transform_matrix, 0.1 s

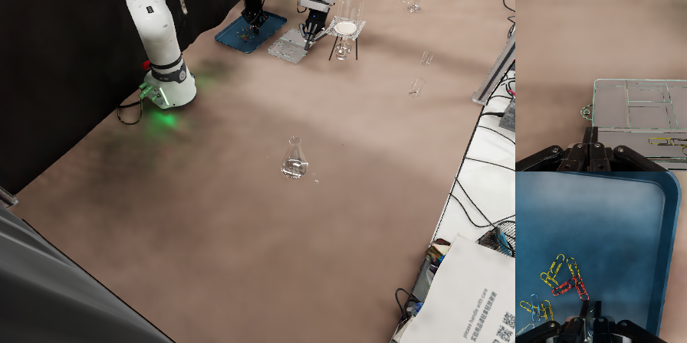R 30 -25 19, 1 1 -100, 100 4 1, 8. L 300 -40 28, 0 -64 -77, -100 1 0, 2. Camera 845 -1142 900, -36 44 -82, 83 55 -7
right matrix: -0.041 0.999 0.007 0.030 0.999 0.041 0.007 -0.025 0.007 0.007 -1.000 0.019; gripper: 0.008
left matrix: -0.005 -1.000 -0.003 0.300 -0.768 0.006 -0.640 -0.040 0.640 -0.001 -0.768 0.028; gripper: 0.002

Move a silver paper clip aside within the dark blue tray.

right matrix: -0.040 0.999 0.007 0.046 0.999 0.040 -0.001 -0.011 -0.001 0.007 -1.000 0.039; gripper: 0.007
left matrix: -0.006 -1.000 -0.003 0.300 -0.768 0.006 -0.640 -0.040 0.640 -0.001 -0.768 0.028; gripper: 0.000
